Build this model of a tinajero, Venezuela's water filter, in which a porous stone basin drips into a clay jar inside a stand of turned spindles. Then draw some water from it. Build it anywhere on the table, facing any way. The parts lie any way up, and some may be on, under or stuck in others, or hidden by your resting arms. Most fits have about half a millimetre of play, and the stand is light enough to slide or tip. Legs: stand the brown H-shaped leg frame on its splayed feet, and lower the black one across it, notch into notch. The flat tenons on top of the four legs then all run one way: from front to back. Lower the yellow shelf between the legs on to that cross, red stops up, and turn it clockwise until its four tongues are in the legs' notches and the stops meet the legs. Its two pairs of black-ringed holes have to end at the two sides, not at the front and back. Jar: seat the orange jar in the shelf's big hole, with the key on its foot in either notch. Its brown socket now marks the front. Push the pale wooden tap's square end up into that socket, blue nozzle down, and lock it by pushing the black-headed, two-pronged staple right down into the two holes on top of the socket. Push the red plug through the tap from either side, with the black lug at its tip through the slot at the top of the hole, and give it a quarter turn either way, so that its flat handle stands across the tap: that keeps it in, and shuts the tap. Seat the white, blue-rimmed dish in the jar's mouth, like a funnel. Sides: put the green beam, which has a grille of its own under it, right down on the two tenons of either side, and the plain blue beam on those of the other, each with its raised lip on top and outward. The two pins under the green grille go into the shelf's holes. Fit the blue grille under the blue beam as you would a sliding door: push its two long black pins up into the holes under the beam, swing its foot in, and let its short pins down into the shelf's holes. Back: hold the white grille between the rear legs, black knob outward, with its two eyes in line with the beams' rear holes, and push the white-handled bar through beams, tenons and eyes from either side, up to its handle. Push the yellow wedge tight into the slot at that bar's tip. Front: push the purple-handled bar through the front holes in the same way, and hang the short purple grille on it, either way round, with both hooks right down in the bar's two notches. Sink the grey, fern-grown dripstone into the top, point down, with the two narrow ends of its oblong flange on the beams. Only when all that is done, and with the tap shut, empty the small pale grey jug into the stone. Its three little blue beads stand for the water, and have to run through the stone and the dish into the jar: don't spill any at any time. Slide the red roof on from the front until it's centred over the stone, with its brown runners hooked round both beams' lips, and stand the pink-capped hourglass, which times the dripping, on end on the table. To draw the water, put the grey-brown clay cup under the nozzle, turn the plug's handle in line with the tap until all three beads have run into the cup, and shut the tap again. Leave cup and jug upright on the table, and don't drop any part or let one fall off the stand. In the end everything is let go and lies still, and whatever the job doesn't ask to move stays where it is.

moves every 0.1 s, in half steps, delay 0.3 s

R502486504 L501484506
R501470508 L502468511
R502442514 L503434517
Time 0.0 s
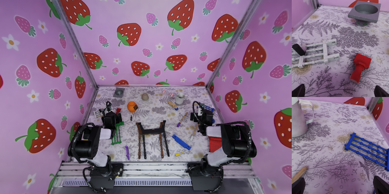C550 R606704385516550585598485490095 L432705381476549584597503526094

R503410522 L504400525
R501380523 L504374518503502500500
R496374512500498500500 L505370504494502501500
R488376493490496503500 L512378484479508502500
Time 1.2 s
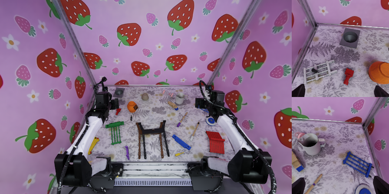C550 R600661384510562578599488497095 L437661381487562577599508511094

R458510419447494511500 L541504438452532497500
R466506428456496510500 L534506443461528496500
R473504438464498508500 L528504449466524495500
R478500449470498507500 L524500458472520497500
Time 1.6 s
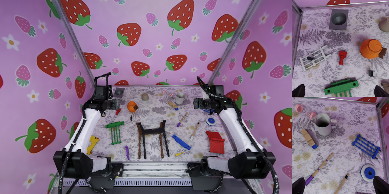C550 R593660375503580560600493505095 L443660375498579561599508493094

R482496457475498507500 L520496465478518496500
R483494465481498506500 L519496471482514497500
R486494472485500504500 L515496476485512497500
R485494474486500505500 L514496481488510496500
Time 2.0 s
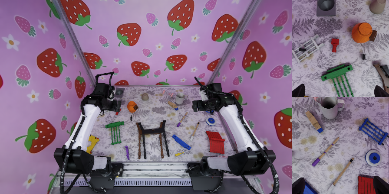C550 R590661368500588547600496507095 L446660369504587549598505483094

R486492475486500505500 L514494481488510496500
R488488476488500503500 L514492481488512496500
R488488479489498504500 L515490483490510497500
R489492484492498504500 L511492488494508498500
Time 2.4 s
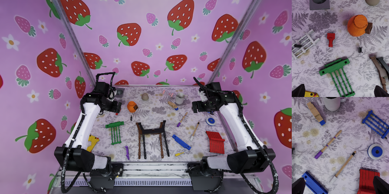C550 R589661365499591542600497508095 L447660366507590544598503479094

R492494487495500504500 L510496490497506498500
R493494490 L508496493
R493494492 L506496495
R492492494 L506496495
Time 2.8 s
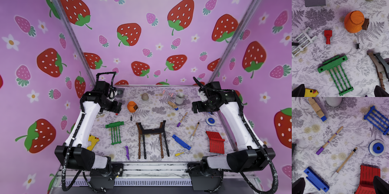C550 R588660363499592538600498508095 L448659365508591541597501477094

R494492495 L505496496
R496494499 L504494498
L503494500
L502496501
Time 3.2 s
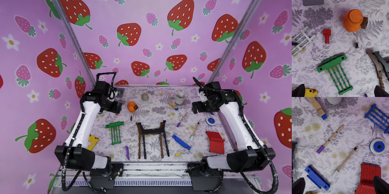C550 R587659362498593538600499508095 L449660365510591540597500476094

hold
hold
hold
R496486499500498500465
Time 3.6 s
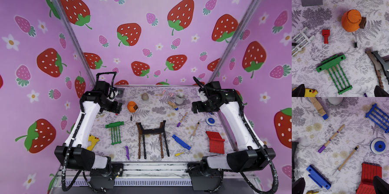C550 R587659362497593537600500508095 L449659364510591540597500475094

R491472498498496499465
R471460496498488496482
R456462492492480494500
R439478488487470491500
R436494490482466487500
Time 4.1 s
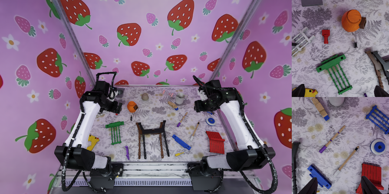C550 R585655363496592538599500511060 L449659364510591540597500475094

R433510490482462484500
R432518492483458480500
R432524495484456478500
R432526497487456478500
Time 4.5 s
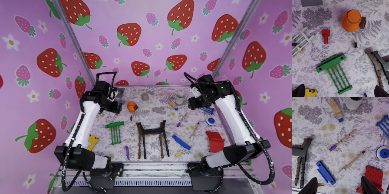C550 R571651364492594532596499528060 L449659364510591540597500475094

R434532499487456478500
R435536497488456479500
R460526498491468481500
R461528496493468482500
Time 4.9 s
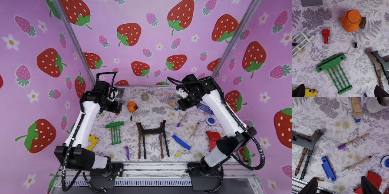C550 R557655364492597523586495550060 L449659364510591540597500475094

R457530498493466482500
R464526498495470484500
R456536495493466482500
R455540494491464481500
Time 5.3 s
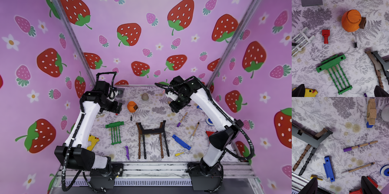C550 R547659363495598518576492564060 L449659364510591540597500475094

R462534494493470482500
R456540492493468482500
R456544490491466481500
R462538492493468482500
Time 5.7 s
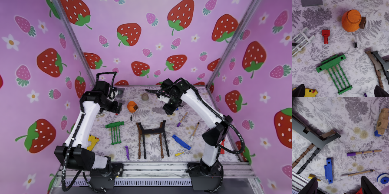C550 R537665363498599513564491577060 L449659364510591540597500475094

R458546489493466482500
R459550485493464480500
R465544487493468482500
R459550485491466481500
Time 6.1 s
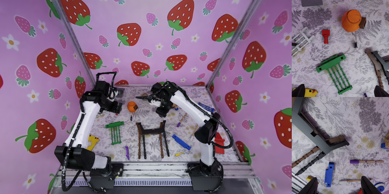C550 R528671361502599510551491585060 L449659364510591540597500475094

R460556483493466480500
R467550483494468481500
R467558478493466480500
R465560480491466481500
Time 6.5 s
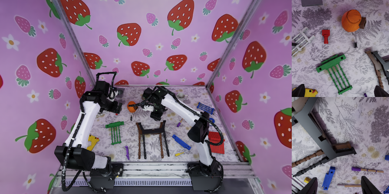C550 R519678359506600507536491593060 L449659364510591540597500475094

R467556483493468482500
R468562479493466480500
R472562477493466480500
R475558477493468480500
